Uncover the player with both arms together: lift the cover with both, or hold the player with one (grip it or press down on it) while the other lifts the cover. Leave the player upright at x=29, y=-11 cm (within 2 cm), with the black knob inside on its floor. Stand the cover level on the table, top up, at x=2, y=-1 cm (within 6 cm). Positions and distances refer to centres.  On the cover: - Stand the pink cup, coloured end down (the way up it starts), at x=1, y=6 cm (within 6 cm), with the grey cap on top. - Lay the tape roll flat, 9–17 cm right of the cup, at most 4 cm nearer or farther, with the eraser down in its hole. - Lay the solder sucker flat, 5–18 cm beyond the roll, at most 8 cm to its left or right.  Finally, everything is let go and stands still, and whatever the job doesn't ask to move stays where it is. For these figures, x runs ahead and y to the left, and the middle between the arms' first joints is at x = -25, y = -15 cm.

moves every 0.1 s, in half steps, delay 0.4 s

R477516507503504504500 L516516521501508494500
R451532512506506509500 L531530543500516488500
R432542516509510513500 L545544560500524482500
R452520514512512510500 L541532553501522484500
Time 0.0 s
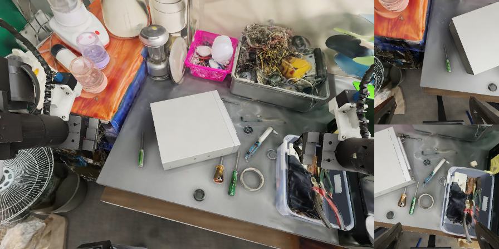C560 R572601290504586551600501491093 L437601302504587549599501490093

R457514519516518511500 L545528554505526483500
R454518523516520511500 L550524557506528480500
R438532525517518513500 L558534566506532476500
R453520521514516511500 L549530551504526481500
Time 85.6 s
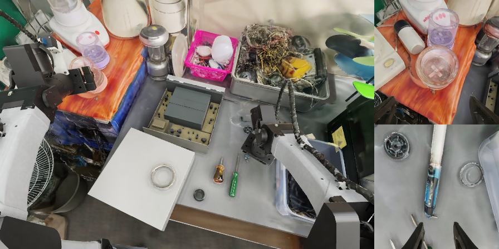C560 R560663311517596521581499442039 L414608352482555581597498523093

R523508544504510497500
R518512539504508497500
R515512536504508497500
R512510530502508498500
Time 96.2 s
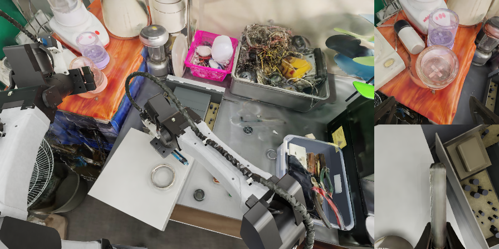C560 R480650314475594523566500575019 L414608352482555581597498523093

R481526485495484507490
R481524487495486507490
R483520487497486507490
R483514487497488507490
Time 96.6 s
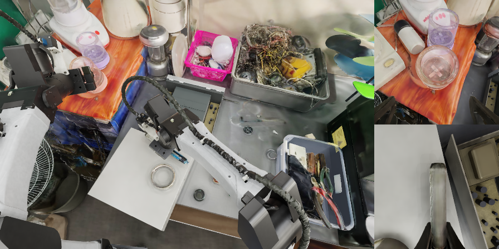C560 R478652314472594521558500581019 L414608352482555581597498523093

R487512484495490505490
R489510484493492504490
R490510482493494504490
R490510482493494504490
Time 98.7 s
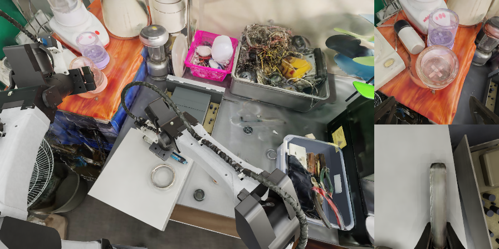C560 R476655314468593520553500585020 L414608352482555581597498523093

R497508486494496501490
R498508488494498501490
R500508490
R500508490
R500508490
R500508492
R500508492496500499521
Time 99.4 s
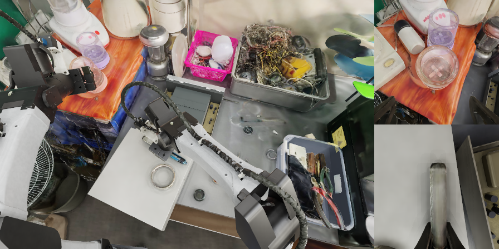C560 R476655313467593519552501585020 L414608352482555581597498523093

R500508492496500499521
R500508492496500499518
R503508493
R503508493
R503508493
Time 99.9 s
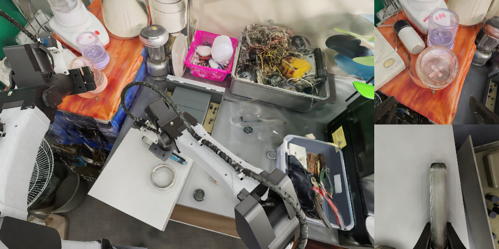C560 R476655313467593518552502585030 L414608352482555581597498523093

R503484495
R503460495
R510432498500506498500
R513410506502510502500
R533422514507526503500
R555444520509540502500
R572458523511552502500
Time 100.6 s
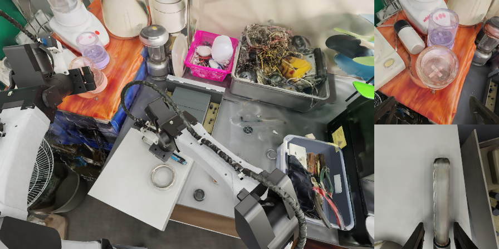C560 R476654312468594515552504585039 L414608352482555581597498523093

R583456530515558503500
R580450543520562506500
R576448546524562508500
R575450548524562506500
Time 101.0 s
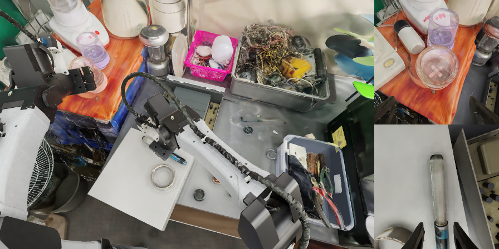C560 R480650311472595515560505580039 L414608352482555581597498523093

R576452546524562506500
R577454548524562506500
R580454545524562506500
R580452545523562504500
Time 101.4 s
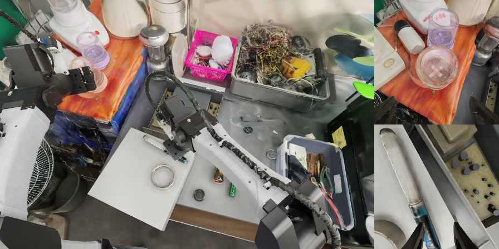C560 R492651312479595522579503561039 L414608352482555581597498523093

R580452543523564504500
R582452543523564504500
R583454541523564504500
R585454540525562501500
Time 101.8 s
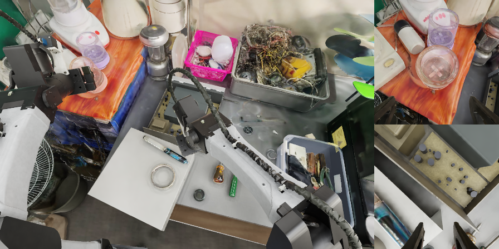C560 R503651315488595529593500537039 L414608352482555581597498523093

R585456538525562501500
R587458538524562499500
R589460539524564499500
R593464539524564497500
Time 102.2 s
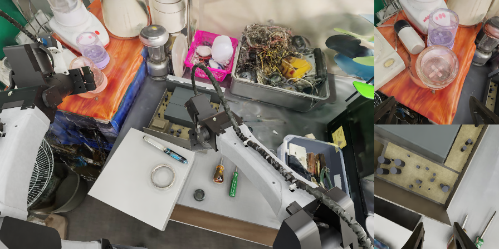C560 R514651318498594533600498510039 L414608352482555581597498523093

R595472538524564497500
R597480538522562496500
R597488538521562494500
R597496538519562492500
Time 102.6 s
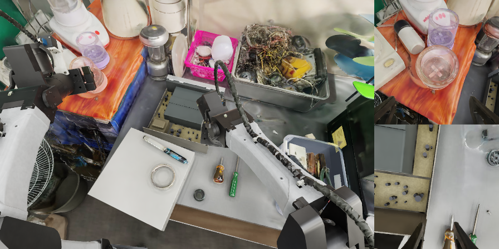C560 R525651321509593535598497482039 L414608352482555581597498523093

R598500540519562492500
R598496542521562492500
R599490546523562491500
R597482548525562491500
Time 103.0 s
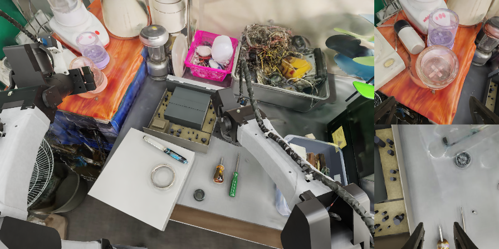C560 R538652324520592534589497455039 L414608352482555581597498523093

R599482548525562491500
R600484543522562489500
R602486539520562488500
R601488535518562488500
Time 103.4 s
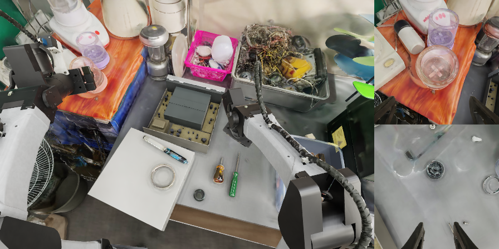C560 R551658327532591527573495432039 L414608352482555581597498523093

R602488531516560487500
R603488526516560487500
R603490525514560487500
R604490518512558487500
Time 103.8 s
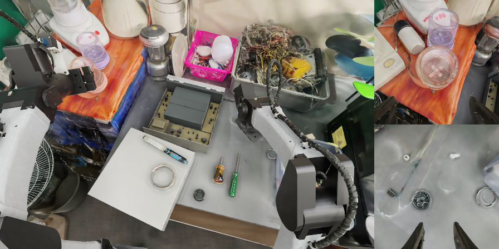C560 R563661333540589522550499414039 L414608352482555581597498523093

R605490516510556488500
R609490507507552486500
R610492501506546487500
R582486494504532487500
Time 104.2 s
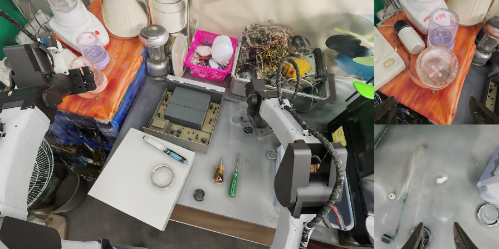C560 R576664338546588513525501403039 L414608352482555581597498523093

R580484492502526489500
R574480493502522489500
R577480499504520489500
R564482495502516489500
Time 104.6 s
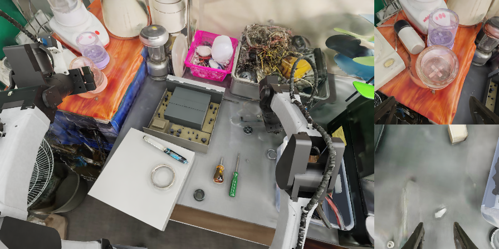C560 R589668340549587503501503400039 L414608352482555581597498523093

R558482493500514490500
R550480496500510490500
R549480499502510489500
R550480496502510489500
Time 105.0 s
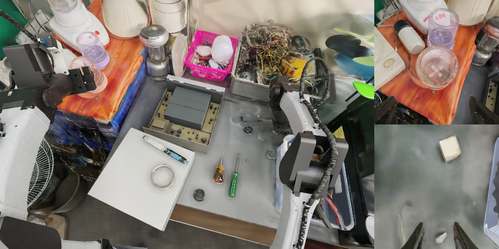C560 R598669340549587498491503400039 L414608352482555581597498523093

R548480497502510489500
R544480497502508489500
R542478498502508489500
R542478496500508490500
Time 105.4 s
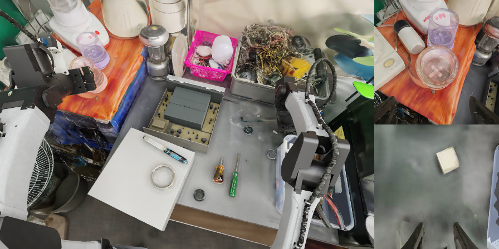C560 R602670340549587496488502401039 L414608352482555581597498523093

R540478498500508490500
R534478497500506490500
R529478494500506490500
R526476495502504489500
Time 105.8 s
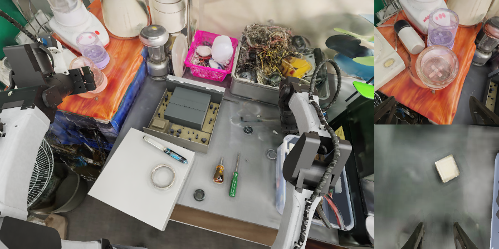C560 R606671339548587494485502401039 L414608352482555581597498523093

R524474495502504489500
R524476497502504489500
R526474497502504489500
R526474497502504489500
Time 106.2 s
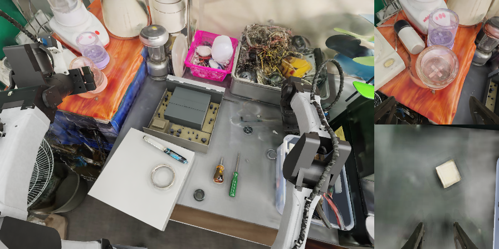C560 R607672340548587493484501401039 L414608352482555581597498523093

R526474497502504489500
R526474497502504489500
R524474497502504489500
R522476498502504491500
R516480499502502491500
R512484500503502493500
R510484500503502493500
R510484500503502495500
R508484500
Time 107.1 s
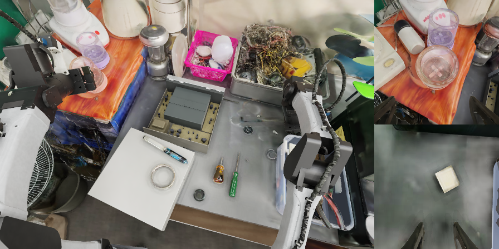C560 R609671339550587493483502401039 L414608352482555581597498523093

R508484500
R508484500
R508484500
R508484500
R508486500
R508484500
R508484500
R508486500
R508484500
R514486499501502496512
R518486497501502496512
R520486496501502496507
R524488495
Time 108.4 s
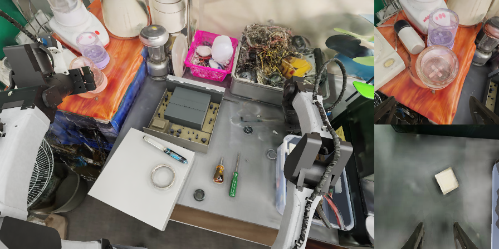C560 R609670339550586493483502402039 L414608352482555581597498523093

R524488495
R522488498
R522490500
R522490500
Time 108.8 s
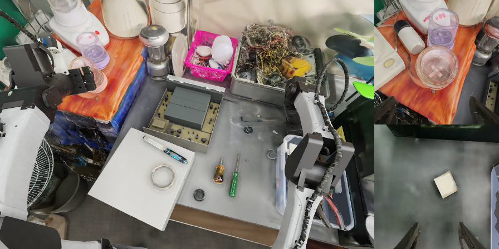C560 R611670338550586492481502402051 L414608352482555581597498523093

R520490500
R520490500
R522490498
R520490498
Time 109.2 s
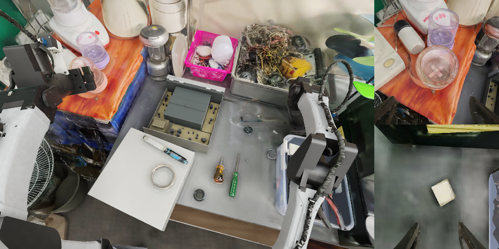C560 R614670337550586491481501402051 L414608352482555581597498523093

R522490498
R522488498
R520488498
R520488498
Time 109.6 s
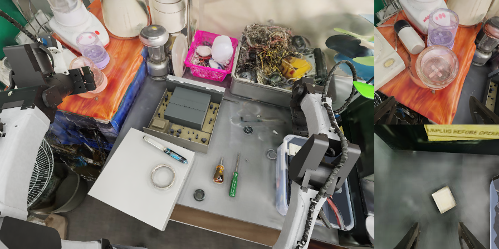C560 R616670337550586491481501402051 L414608352482555581597498523093

R520484500
R518484500501498496500
R520484500
R520484500
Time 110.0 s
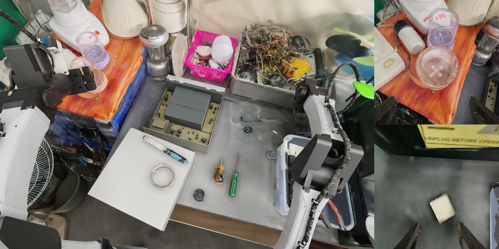C560 R619671336550586491480501402051 L414608352482555581597498523093

R520484500
R523488502
R521492502
R517498505501498496500
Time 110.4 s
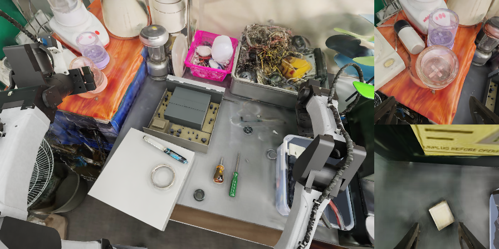C560 R621671335550586490481500402051 L414608352482555581597498523093

R513504506
R511506504
R511512504500498498500
R510520500
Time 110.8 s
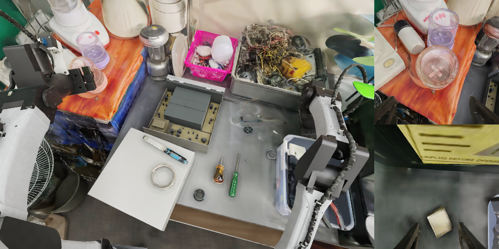C560 R623671334550586490480500402051 L414608352482555581597498523093

R510522498496498499500
R508526498
R508528498
R506526501496498499500
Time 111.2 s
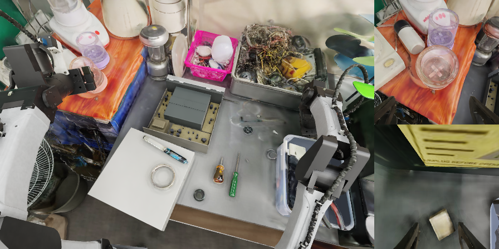C560 R624671334551586491481501402051 L414608352482555581597498523093

R506520499
R506516499
R506512501
R506512501
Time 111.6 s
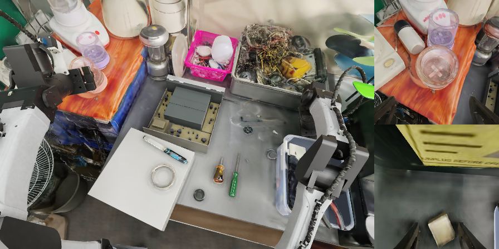C560 R624673334550586490481500402051 L414608352482555581597498523093

R506512501
R506512501
R506512501
R500500500500500500500
R500500500
hold
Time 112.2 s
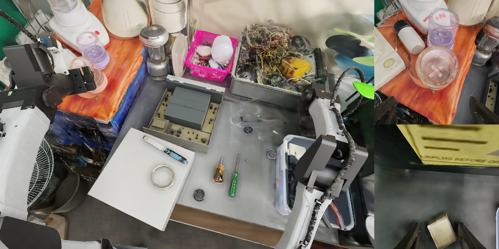C560 R624674334550586489481499402051 L414608352482555581597498523093

hold
R498500498500500500460
R498500500500500500460
R498500498500500500466
R498500498500500500470
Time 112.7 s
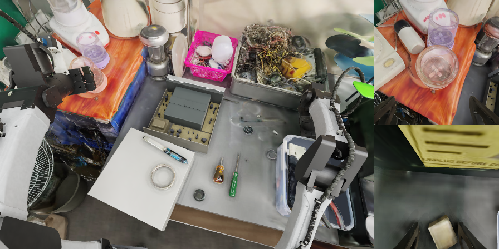C560 R625674334551585489481499402051 L414608352482555581597498523093

R498500498500500500470
R498500498500500500470
R498496498 L500506518
R498492498 L501510536
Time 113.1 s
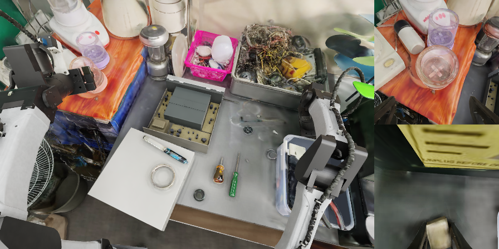C560 R625674334551585489481499402030 L414608352482555581597498523093

R484484503 L500518551500502500500
R469476508 L497524558
R452470514502500500490 L495526556
R442464518 L492522555
R421464522506498499490 L492518555
R411456524508498498490 L492516555
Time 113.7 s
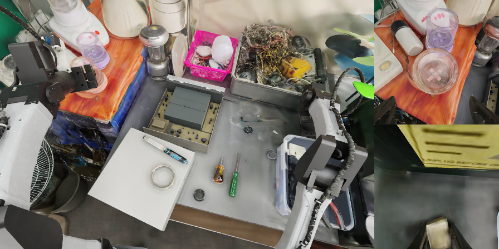C560 R625674334551585489481499402030 L414610356483556581598498522093

R407452523508498498490 L492518555
R404444519509500496490 L492520553
R429442512509502496490 L496514542
R430434508512498498490 L497506527
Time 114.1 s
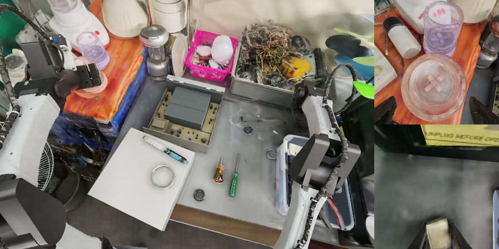C560 R617673336551585489482498402030 L413615362483557580598498522093

R429426504512496498490 L500498518
R435424503512496498490 L499492516
R427422502512492500490 L499494515
R415426494509486502490 L499496515
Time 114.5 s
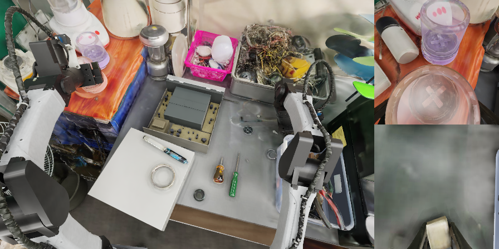C560 R603674339551586490486498401030 L412619368483557580598498522093

R412430489507484503490 L500500512
R410426487507480505490 L500500512
R409426483507478507490 L500500512
R406428480508478509490 L500500512
